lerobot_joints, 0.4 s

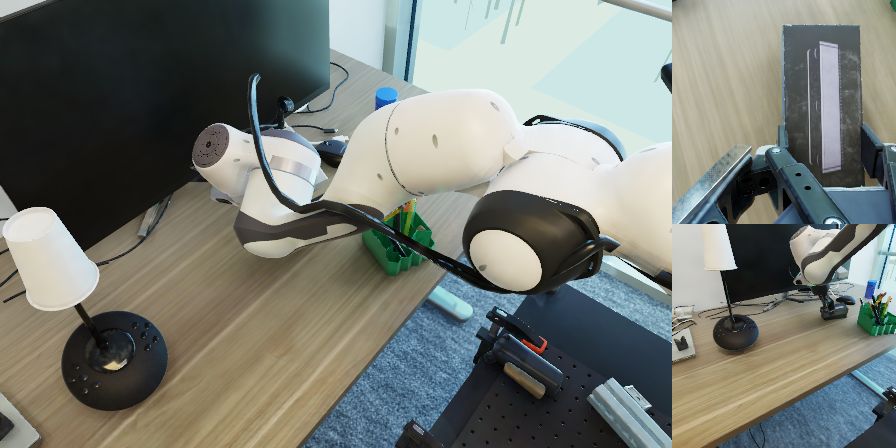R joints 3 68 4 -58 -38 119 -46, 763 -40 45, 1 -47 -88, -95 28 -16, 52. Camera 232 436 842, 44 -49 -75, -74 -67 0
{"j1.pos": 2.8, "j2.pos": 68.1, "j3.pos": 3.5, "j4.pos": -58.0, "j5.pos": -37.6, "j6.pos": 118.7, "j7.pos": -46.4, "grip.pos": 59}

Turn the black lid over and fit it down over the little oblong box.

{"j1.pos": 2.3, "j2.pos": 70.1, "j3.pos": 3.4, "j4.pos": -54.8, "j5.pos": -37.4, "j6.pos": 118.2, "j7.pos": -47.6, "grip.pos": 45}
